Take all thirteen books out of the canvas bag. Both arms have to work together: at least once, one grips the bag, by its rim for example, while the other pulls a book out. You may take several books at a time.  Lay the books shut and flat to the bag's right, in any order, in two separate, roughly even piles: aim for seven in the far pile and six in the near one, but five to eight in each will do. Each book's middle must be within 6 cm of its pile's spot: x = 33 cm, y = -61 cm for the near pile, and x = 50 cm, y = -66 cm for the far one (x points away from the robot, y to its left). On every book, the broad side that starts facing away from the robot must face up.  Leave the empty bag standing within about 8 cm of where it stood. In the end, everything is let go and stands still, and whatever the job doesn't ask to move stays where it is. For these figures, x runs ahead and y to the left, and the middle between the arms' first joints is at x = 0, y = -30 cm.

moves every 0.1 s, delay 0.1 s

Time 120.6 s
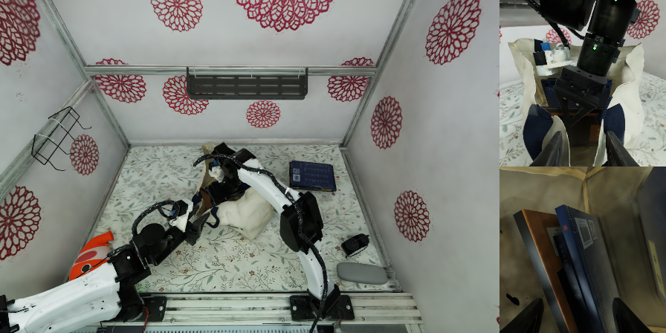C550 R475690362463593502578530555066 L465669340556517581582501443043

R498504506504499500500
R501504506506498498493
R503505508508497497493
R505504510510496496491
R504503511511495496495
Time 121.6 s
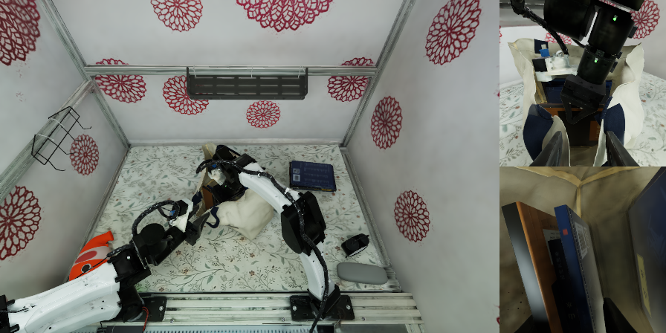C550 R476694366465593509571520568045 L465669340556517581582501443043

R503500512509490500500
R504499510507493500500
R503498508505496500500
R502497506504497500500
R501497506503498500500
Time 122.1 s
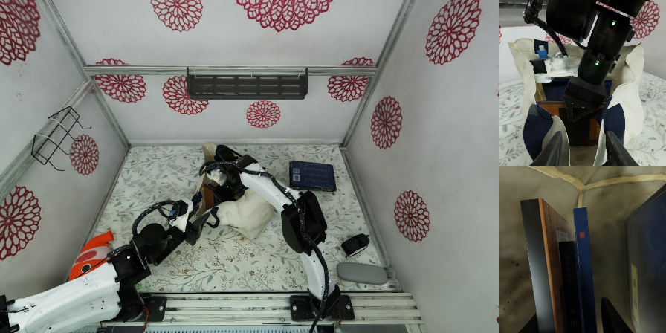C550 R477695367464593511565516574044 L465669340556517581582501443043

R501497505503498500460
R501497505503499500460
R500497504502499500472
R498497502501500501472
R498497502501500501472
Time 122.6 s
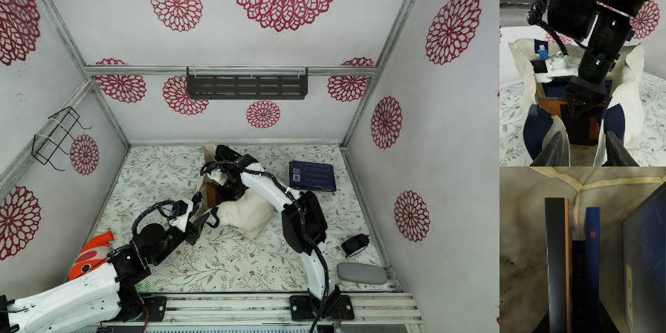C550 R478695368465593512564514575029 L465669340556517581582501443043

R498497502
R498497502
R498497502
R498497502
R498497502
R498497502
R498497502
R498497501
R498497501
R498497501
R498497501
R498497501
R498497501
R499498501
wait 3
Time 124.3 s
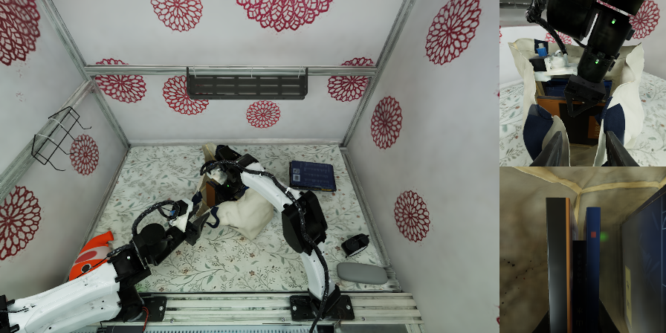C550 R477694369465593513564514576028 L465669340556517581582501443043

hold
R499489507505495503490
R498479514511490505490
R502470515512488507490
R504463515511487508490
R509458510506489507490
R512456505502491506490
R515457500496494504490
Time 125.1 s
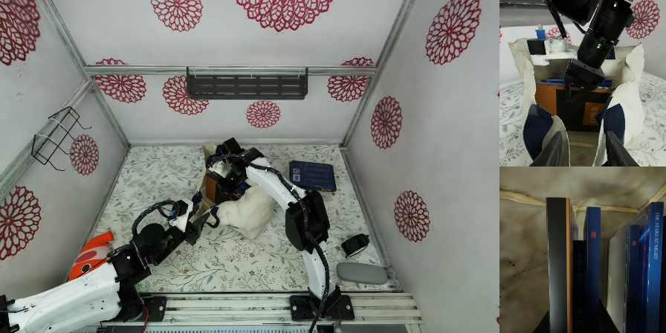C550 R479683376457588519555510583028 L465669340556517581582501443043

R516465495490496503490
R514470497488498504490
R512478500487500506490
R511479502489502508490
R510473505494503512490
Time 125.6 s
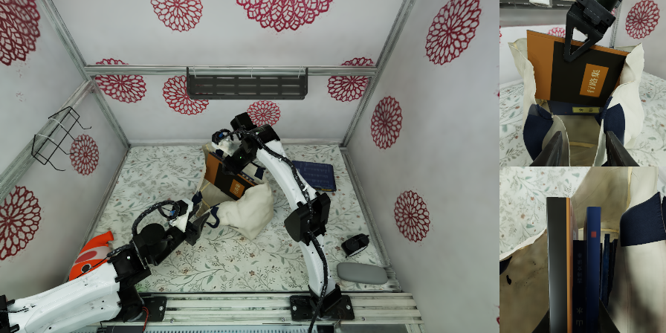C550 R483663380448583519555515582028 L465669340556517581582501443043

R511464505499505514490
R512457505502505516490
R511444504507507518490
R509425503513509522490
R505412498518508523490
